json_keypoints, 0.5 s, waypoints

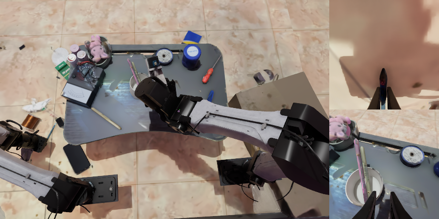R 324 19 352, 75 18 -64, 19 -98 -5, 22. L 208 557 13, 0 0 -100, 44 90 0, 11. Camera 64 30 966, 25 -6 -97, -12 -99 3
{"right": {"points": [233.5, -2.2, 428.7, 319.7, 39.7, 353.5, 327.6, -1.4, 351.3]}, "left": {"points": [208.2, 557.4, 133.0, 214.8, 571.5, 13.0, 201.1, 543.4, 13.1]}}

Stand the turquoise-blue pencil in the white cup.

{"right": {"points": [233.3, -2.4, 428.3, 319.5, 39.6, 353.2, 327.5, -1.8, 351.0]}, "left": {"points": [208.2, 558.5, 135.0, 211.3, 566.8, 14.9, 202.5, 548.8, 15.1]}}
